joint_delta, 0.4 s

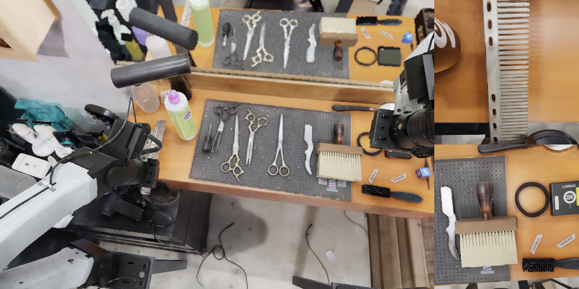R joints 12 85 77 -63 6 16, 323 -259 191, 35 -4 -94, -8 -100 1, 40. L joints -16 74 36 -36 -4 -15, 237 256 45, 28 0 -96, 0 -100 0, 25. Camera 55 5 714, 38 12 -92, 13 -99 -7

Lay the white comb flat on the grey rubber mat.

R500500500500500500501 L496498502499493493486
